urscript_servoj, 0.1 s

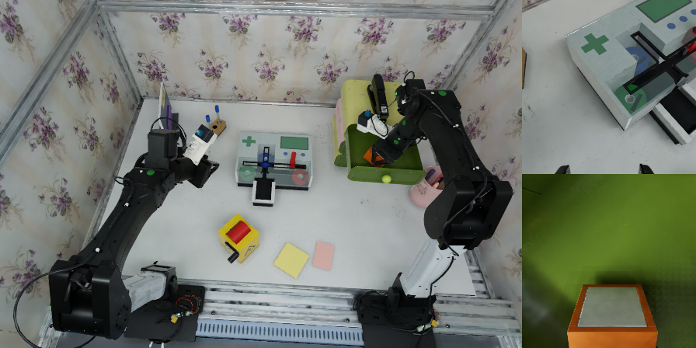R joints 2 107 105 -80 -8 -44, 371 -263 186, 13 15 -98, 73 -68 -1, 34. L joints -5 66 49 -25 24 20, 323 208 191, 64 -46 -61, -58 -81 0, 40. Camera -157 49 885, 54 2 -84, 5 -100 1
servoj([0.0361, 1.8612, 1.8268, -1.4041, -0.1476, -0.7626]) # right
rq_move(166) # right
servoj([-0.0818, 1.1481, 0.8514, -0.4399, 0.4152, 0.3515]) # left
rq_move(149) # left

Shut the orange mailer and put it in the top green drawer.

servoj([0.0330, 1.8494, 1.8170, -1.4280, -0.1220, -0.7605]) # right
rq_move(255) # right
